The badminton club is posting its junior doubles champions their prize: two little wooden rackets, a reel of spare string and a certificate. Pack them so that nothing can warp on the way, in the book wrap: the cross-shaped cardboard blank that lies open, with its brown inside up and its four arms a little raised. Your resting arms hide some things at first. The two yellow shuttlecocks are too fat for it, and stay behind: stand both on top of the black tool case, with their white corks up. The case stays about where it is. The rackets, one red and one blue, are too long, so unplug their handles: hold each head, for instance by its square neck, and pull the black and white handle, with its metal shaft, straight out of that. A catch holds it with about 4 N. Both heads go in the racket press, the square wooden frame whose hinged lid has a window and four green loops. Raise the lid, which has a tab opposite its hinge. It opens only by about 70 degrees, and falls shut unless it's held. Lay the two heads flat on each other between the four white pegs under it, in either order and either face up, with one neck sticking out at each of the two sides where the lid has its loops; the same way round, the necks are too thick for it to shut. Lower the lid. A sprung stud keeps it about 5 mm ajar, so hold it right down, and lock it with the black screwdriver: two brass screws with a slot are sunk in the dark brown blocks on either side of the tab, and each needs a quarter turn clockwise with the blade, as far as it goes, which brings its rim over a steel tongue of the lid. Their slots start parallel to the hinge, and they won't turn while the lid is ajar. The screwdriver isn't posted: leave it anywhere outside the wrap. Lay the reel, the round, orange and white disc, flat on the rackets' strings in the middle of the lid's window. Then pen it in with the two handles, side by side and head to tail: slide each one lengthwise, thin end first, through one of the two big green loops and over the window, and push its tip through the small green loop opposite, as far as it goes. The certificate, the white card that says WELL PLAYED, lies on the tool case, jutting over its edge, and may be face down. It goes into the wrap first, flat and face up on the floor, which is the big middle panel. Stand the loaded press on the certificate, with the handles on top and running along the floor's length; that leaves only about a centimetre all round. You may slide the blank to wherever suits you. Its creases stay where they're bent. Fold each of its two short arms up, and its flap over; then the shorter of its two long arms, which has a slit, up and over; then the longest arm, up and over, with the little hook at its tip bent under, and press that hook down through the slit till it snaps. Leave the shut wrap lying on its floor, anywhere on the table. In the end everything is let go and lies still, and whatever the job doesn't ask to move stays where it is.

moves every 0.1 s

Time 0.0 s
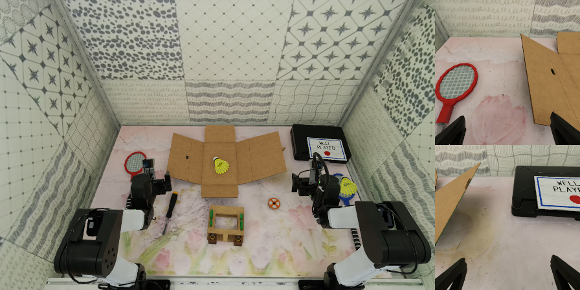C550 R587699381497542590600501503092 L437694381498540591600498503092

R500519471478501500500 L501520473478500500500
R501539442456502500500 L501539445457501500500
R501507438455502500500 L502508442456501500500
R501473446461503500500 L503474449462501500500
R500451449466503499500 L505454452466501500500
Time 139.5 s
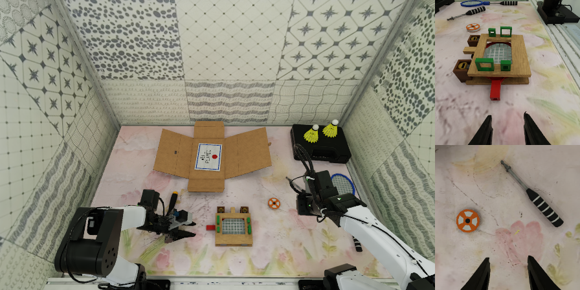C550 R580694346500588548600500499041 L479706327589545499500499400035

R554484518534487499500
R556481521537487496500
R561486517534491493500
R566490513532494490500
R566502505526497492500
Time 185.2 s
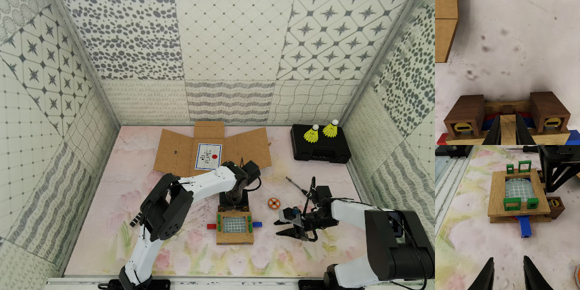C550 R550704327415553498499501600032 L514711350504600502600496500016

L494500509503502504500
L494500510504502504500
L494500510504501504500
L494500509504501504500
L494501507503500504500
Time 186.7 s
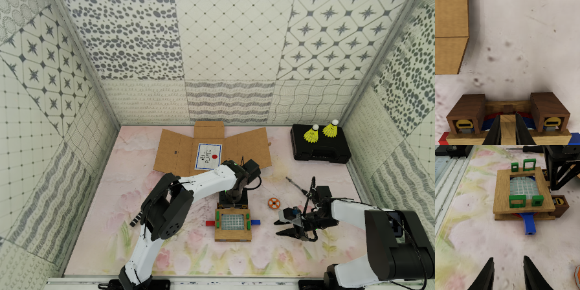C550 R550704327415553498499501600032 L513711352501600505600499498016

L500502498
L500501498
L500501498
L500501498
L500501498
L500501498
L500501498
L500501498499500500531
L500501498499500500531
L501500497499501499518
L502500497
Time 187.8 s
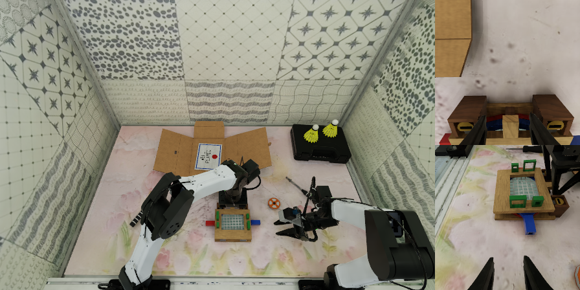C550 R550704327415553498499501600032 L512711353500600505600500499046

L502499497
L502499497
L502485497
L502471496
L502457496
L502446498
L496445509505505497500
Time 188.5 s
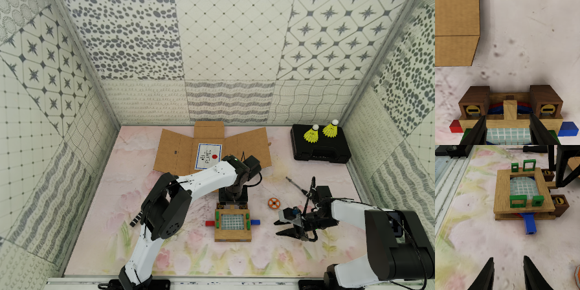C550 R550704327415553498499501600032 L512704352499600504600501498046

L488448519510509496500
L470455521513510496500
L453459523515509496500
L439471513514508497500
L437479506514509497500
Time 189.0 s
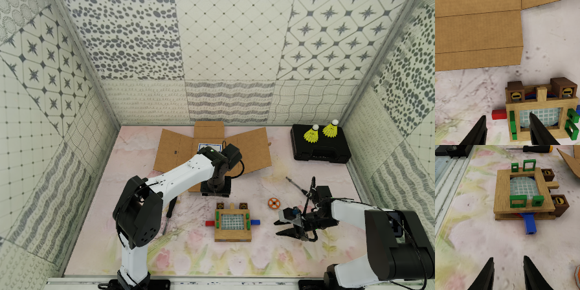C550 R550704327415553498499501600032 L495693355501599512600500492046

L439487501514510497500
L442490501515510497500
L443495496514508497500
L444498492514506497500
L446504483512505498500
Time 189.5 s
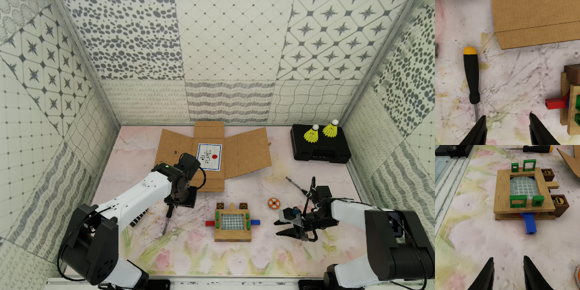C550 R550704327415553498499501600032 L466695348502598519599501488046

L449508479511504498500
L460507482510504498500
L470505488510504497500
L487498500509504497500
L498494507508504497500
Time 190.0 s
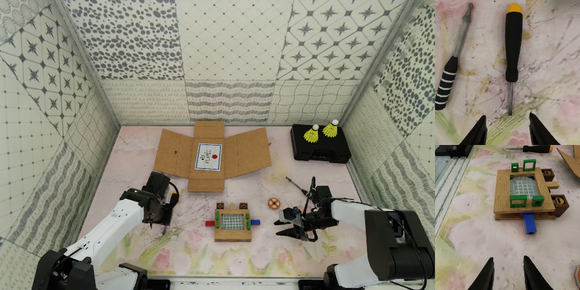C550 R550704327415553498499501600032 L449701337500597523599502489046

L506492512507504497500
L506492512506503497500
L506492510506503497500
L505493510505502497500
L504493509505502497500
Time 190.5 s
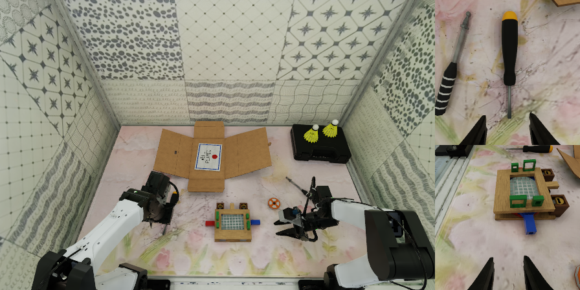C550 R550704327415553499499501600032 L450700339502597526599501486046

L503494507504501498500
L502495505503501499500
L502496503
L501498502
L501498501
L501498501
L501498501
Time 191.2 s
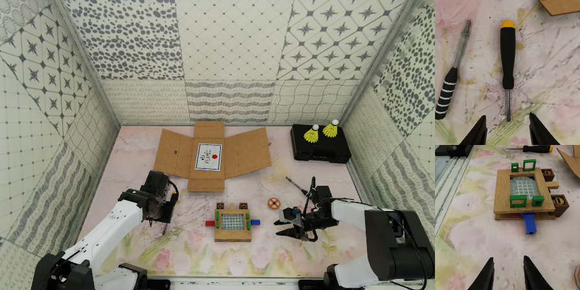C550 R550704327415553499499501600032 L450699340504596528599500485046

L501498501
hold
hold
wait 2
L502505511504500499500
L506510524509500497500
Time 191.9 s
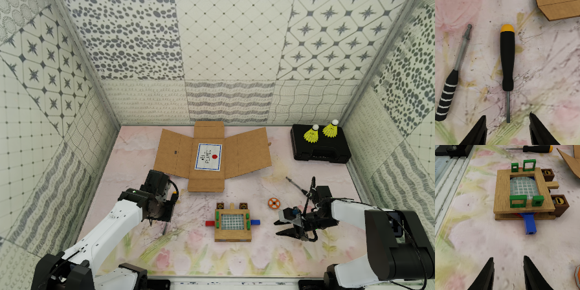C550 R550704327415553499499501600032 L451698342505595531599500486046

L505523522506500498500
L502534512501501499500
L499537503497501501500
L498531500
L499526500498500500500
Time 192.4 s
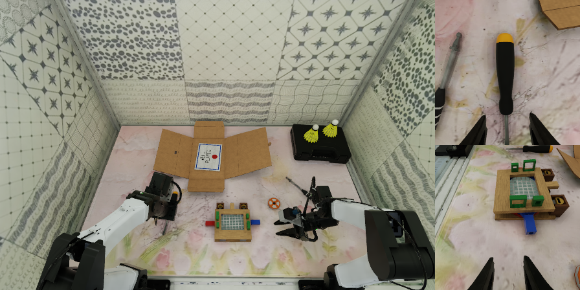C550 R550704327415553499499501600032 L452707346505594533599500485046

L498523499
L498521498497500501500
L497519496497500501500
L497519495497500501500
L496519494497500501500
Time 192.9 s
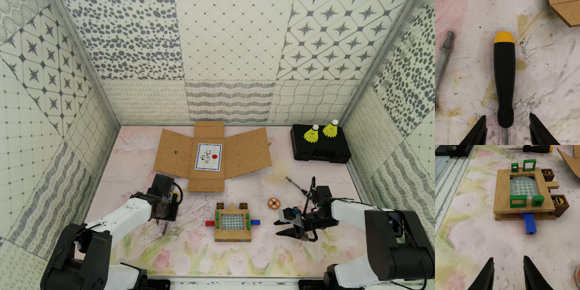C550 R550704327415553499499501600032 L452712347505595532599500485046

L496520493496500501500
L496518493496500501500
L496515493497500501500
L497512493497500501500
L497511493497500501500
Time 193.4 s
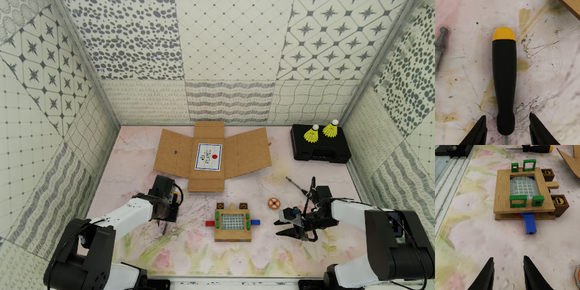C550 R550704327415553499499501600032 L452714347505595531599500485046

L496511493497500501500
L496511493497500501500
L497509493
L498505496
L499502499
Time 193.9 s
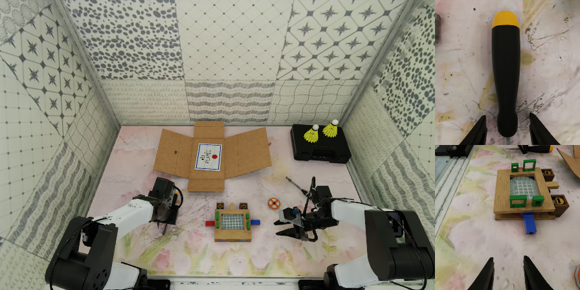C550 R550704327415553499499501600032 L451717346504596529599500485046

hold
L500501499499500500460
L500500499499500500460
L500500499499500500474
L500500499500500500481
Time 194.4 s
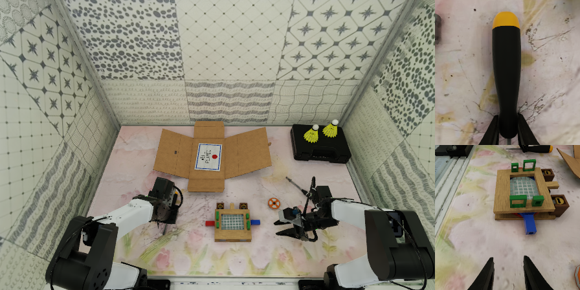C550 R550704327415553499499501600032 L451717346504596529599500485021

L500500499500500500481
L500500499500500500481
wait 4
R494492503490500500517 L493487495498503505490
R489484506481499500517 L486473491497506510490
R478471521477496499510 L472448501511502517490
R469463531477494499500 L461427517527497522490
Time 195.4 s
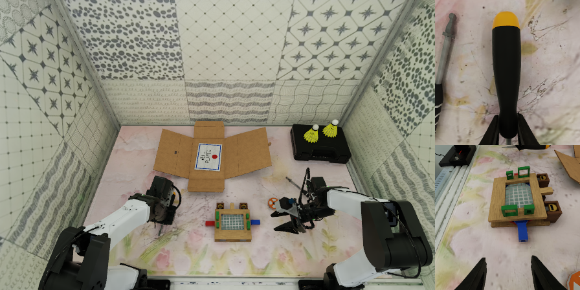C550 R548701331415553493497510599049 L449712343500596528598505481021

R461458531477493498500 L481424520542497523490
R458457526475493496500 L506431516547500522490
R453458519476492496500 L542445506549505513490
R450458515478492495500 L558448503552505502490
R446459509481491495500 L564453499549503491490
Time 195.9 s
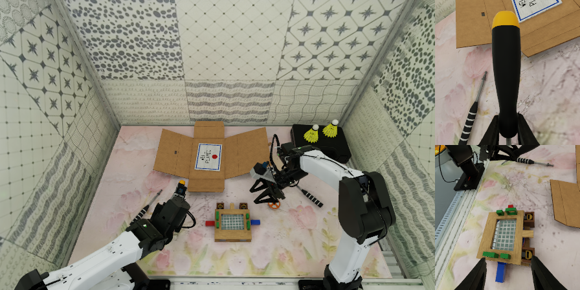C550 R528682349420552471483527595049 L461691343495564577590536476021

R444458506484491496500 L566456496545502483490
R451464499486492496500 L566468495535500483490
R460471494487494496500 L566480495526500487490
R479484490488497496500 L557485498518498490490
R491492491490499497500 L549485500514498491490
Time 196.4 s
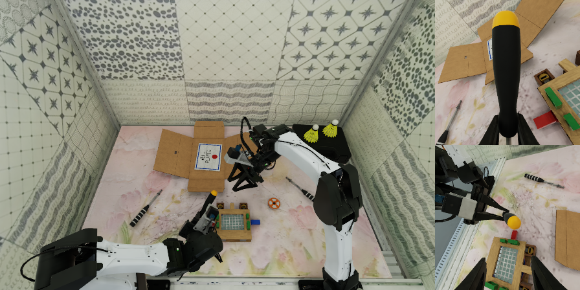C550 R510670351425552459474534590049 L486693337508542591586544472021

R498498492491500497500 L533475505512496487490
R498499495493500499500 L520475506510496487490
R497499498495500500500 L508477505508495489490
R497499498496500500500 L506480504506496491490
R497498499 L505483503505496493490
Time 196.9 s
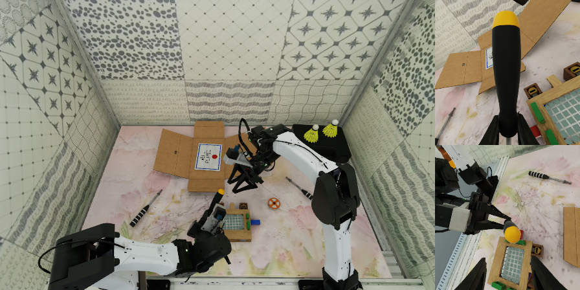C550 R510671350426551456475540588049 L491691338510536593588540475021

R498498499 L505484503505497493490
R498498500 L505485503504497494490
L504489502503498495490
L502493501501499497490
L501498500
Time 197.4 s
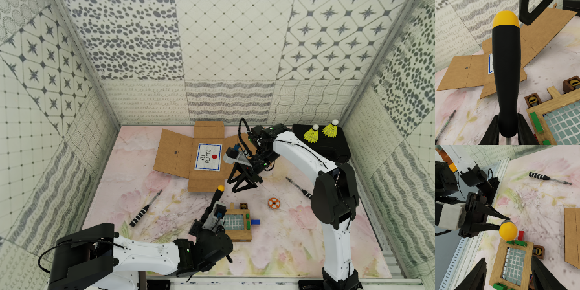C550 R510670350426550455475541588049 L493687339509532594591536479021

hold
hold
R490505503502502500500
R479510506504504501500
R472515497504502500500
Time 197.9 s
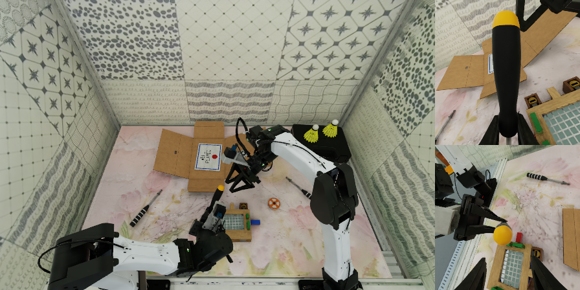C550 R507672350425550456477542588049 L493687339509532594591535480020

R472514490503500500500
R477509489504499501500
R483505491505500501500
R488503493505501501500
R490500494505501501500
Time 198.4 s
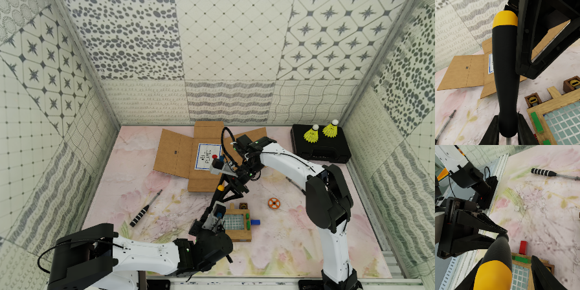C550 R499680345427550453477546586049 L492687339509532594591536480020

R491496494506500502500
R493493496507500502500
R495493496506500502500
R495493496506500502500
R495494495506500502500
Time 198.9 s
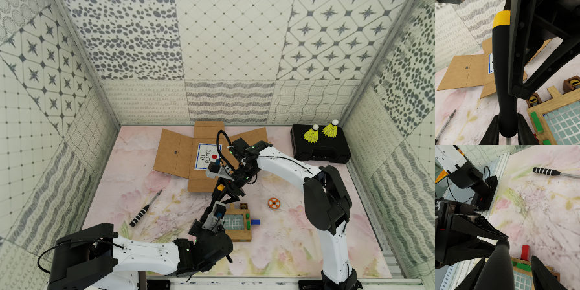C550 R496682343428550453476546585049 L492687339509532594591536479020

R495494494506499502500
R497492497507499502500
R499490499507500502500
R500490501507500502500
R500490501507500502500
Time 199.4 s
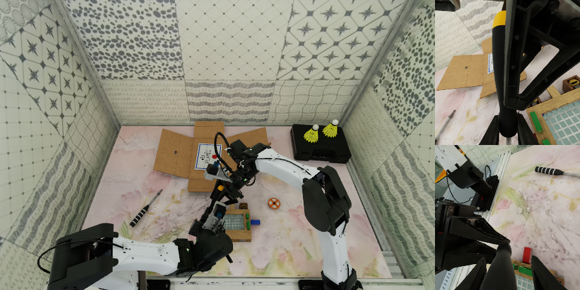C550 R495682342428550452476547585049 L493687339509532594591536479020

R501490500507500502500
R501490500507500502500
R501491500506500501500
R500495501504500500500
hold
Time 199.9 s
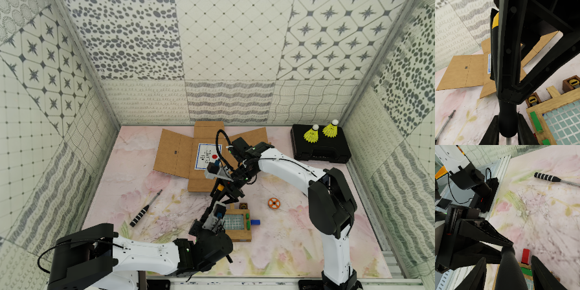C550 R495679342427551455475541588049 L493687339509532594591536479020

R500504501
R500504501
R500503500
R500502500
R500502500
hold
R500502500
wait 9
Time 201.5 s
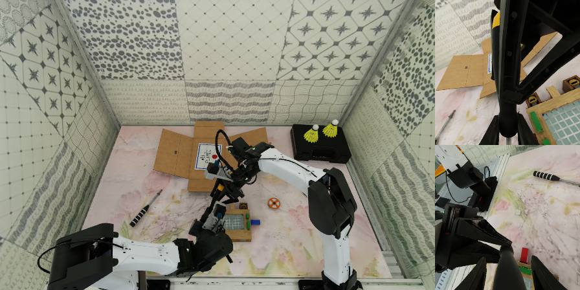C550 R495679342427552455475541588049 L493687339509532594591536479020

R500501500500500500460
R500501500500500500460
R500500500500500500468
R500500501500500500477
R499500501500500500477
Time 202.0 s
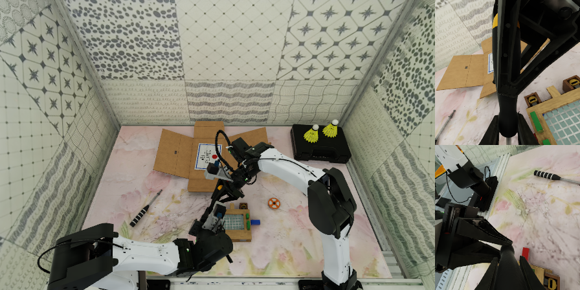C550 R495679342427552455475542588024 L493687339509532594591536479021

R499500501500500500477
R500500501
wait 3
L500500500501500500522
L500500500501500500522
L500500500500500500519
hold
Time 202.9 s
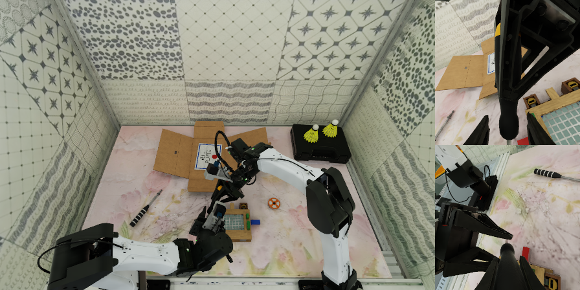C550 R495680342428552454476543587024 L493687339510532594592534479041

R499497500 L498502499
R499497500 L498502499
R500497500 L498502499
R500497500 L498502499
R500497500 L497498488
R500497500 L496494476
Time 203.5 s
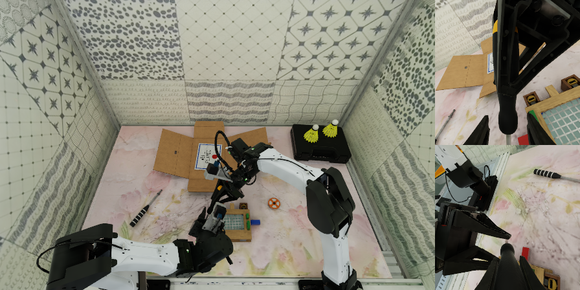C550 R495680342428552455475542587024 L493687336511532594591536477041

R500497500 L495489467
R500497500 L491488467501497501500
R514491493501499490490 L487495479501495502500
R527484487501498479490 L483501492501494503500
R527464503515496476490 L483505501501494504500
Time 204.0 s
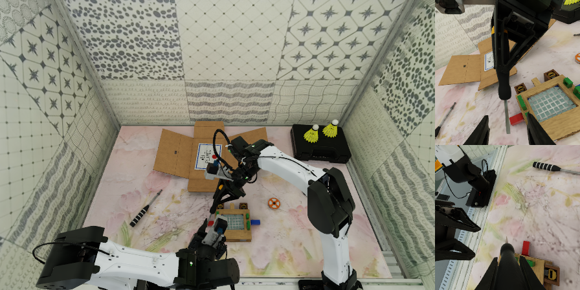C550 R498678342433559456480542588024 L494682326513533594591533475041

R524449518528495478490 L488504502501496504500
R512451538542495482490 L496502505498502519500
R505469548547497483490 L502501507495508534500
R504519528533497478490 L512500513492512542500
R503560509518496475490 L520503516489513544500
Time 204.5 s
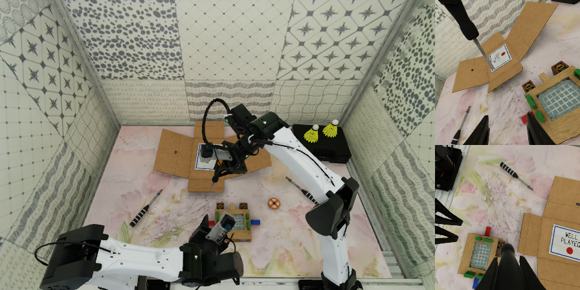C550 R498659354445583491479497598024 L495680329508538592579554472041

R509574496504497476490 L521515518486515546500
R511558495501498483490 L521524517484516546500
R507529503503499492490 L521531517483518545500
R504515506503500497490 L524532517482519542500
R501505505503499499490 L525537519482518536500
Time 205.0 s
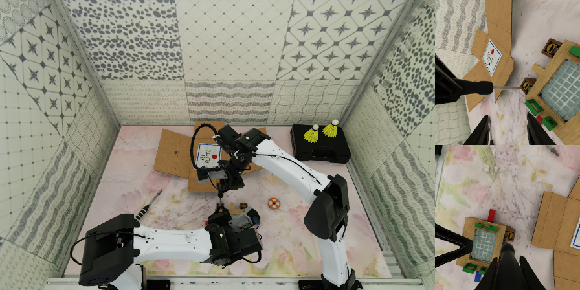C550 R501675351461591489476502597024 L505686337498553585538579451041

R501504504 L525541521483516532500
R503503502 L518544517485512526500
R503503502 L513542513488508520500
R502503501 L507529506491506512500
R502503501 L504517502494504506500
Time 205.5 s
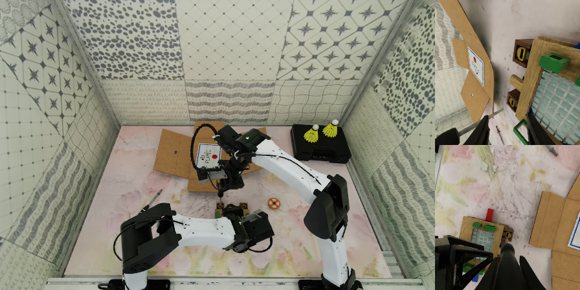C550 R501676352461592490475500597024 L511699343490562578511578439041

R502502501 L502508501496502503500
R501501500 L502506501497501501500
R501501500 L502506501497501501500
L500508501497501501500
L500507500497501501500
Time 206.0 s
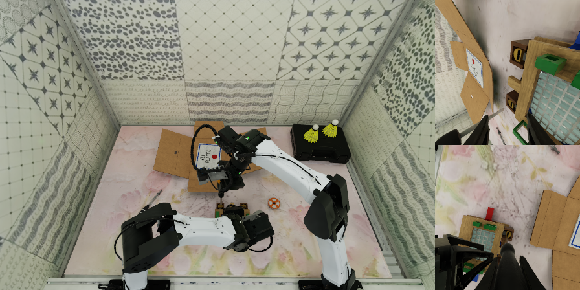C550 R501677352462592489475501597024 L511700343490564576509577437041

L500506500
L501503500
L501502500
hold
hold
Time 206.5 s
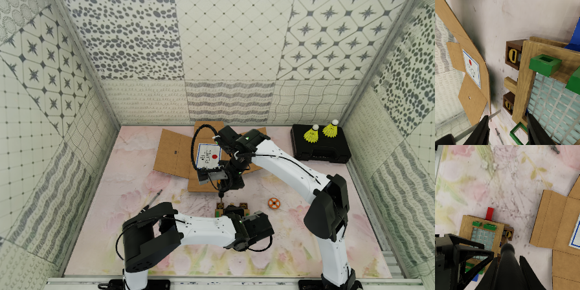C550 R501677352462592490475501597024 L511701343490565575508576436041

hold
hold
hold
hold
R499502500500500499490 L499505503500499500460
R498506499500500498490 L498510505500499500460
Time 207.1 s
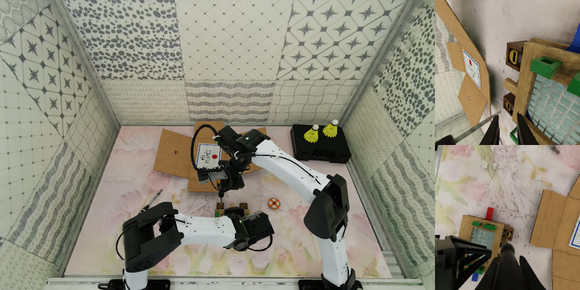C550 R501677352462592490475500597024 L511701344490565575509576436010

R497509499 L498515507500499500481
R496510499500500497490 L498517506
R497512499500500496490 L497518504
R497510499499500497490 L498513502
R497510498499500497490 L498511499499500501500
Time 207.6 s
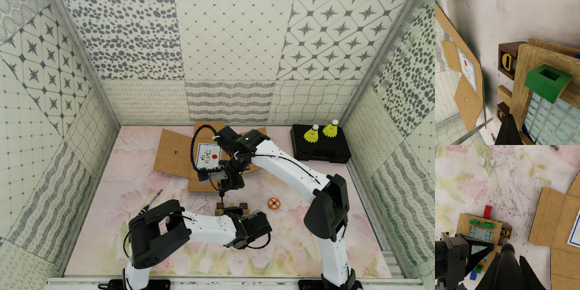C550 R502677352463593491475499597024 L511706346489565575509576436000

R496509498 L498510498498500501500
R496509498 L497511496497501502500
R496509497 L497510496497501501500
R496509497 L496511496497501501500
R496509498 L496513495497501502500
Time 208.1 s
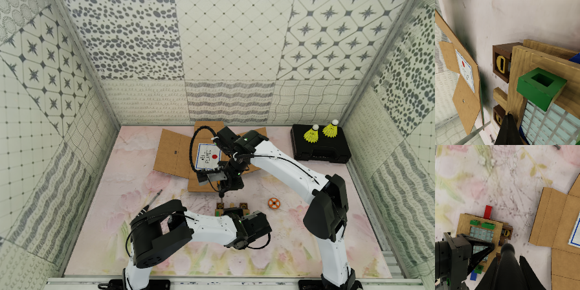C550 R501678352464593491475500597024 L511708346489565575509576435000

R498507499 L496513495497501502500
R499503501 L496512495496501502500
L495512495496501502500
R499497501 L495511495496501502500
R499498501 L496511495496501502500
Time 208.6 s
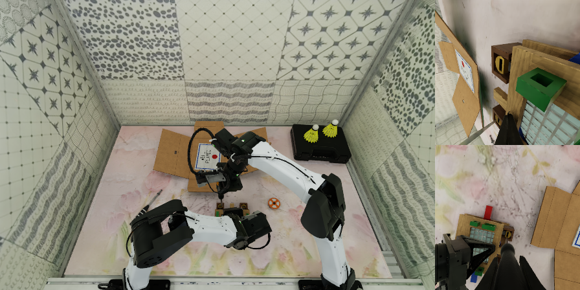C550 R501680352465593490475501597024 L511708346489565575509576435000

L495512495496501502500
L495511495497500502500
L495509495497500502500
L495508495497500503500
L495508495497500503500
L495507495497500503500
R499500499 L496507496497500502500
R498501498 L496507496497500502500
R498502498 L496507496497500502500
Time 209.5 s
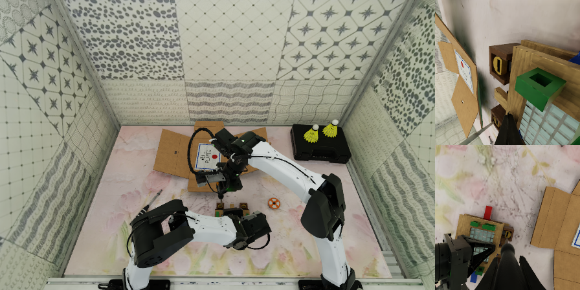C550 R500680352465593490475501597024 L511709346489565575509576436000

R498503498 L496507496497500502500
R499503498 L497507496497500502500
R500504498 L497507496497500502500
R501505498 L496507496497500502500
R501506498 L496507496497500502500
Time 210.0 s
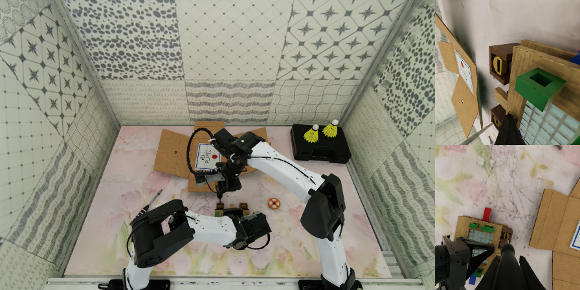C550 R499680352464593491475500597024 L511709346489565575509576436000

R502507498 L497507496497500502500
R502507498 L496507496497500502500
R502508498 L497507496497500502500
R502508498 L496507496497500502500
R502509497 L496507496497500502500
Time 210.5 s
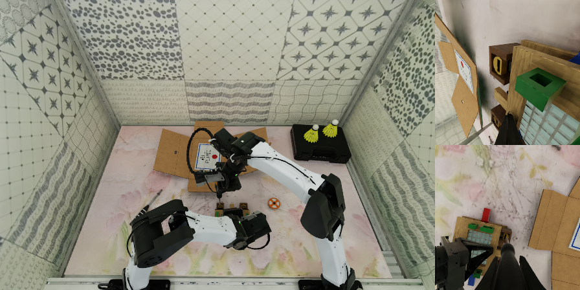C550 R499680352464593491475499597024 L511709346489565575509576436000

R502509497 L496507496497500502500
R502508497 L497507496497500502500
R502507497 L497507496497500502500
R502507497 L496507496497500502500
R502507497 L496507496497500502500
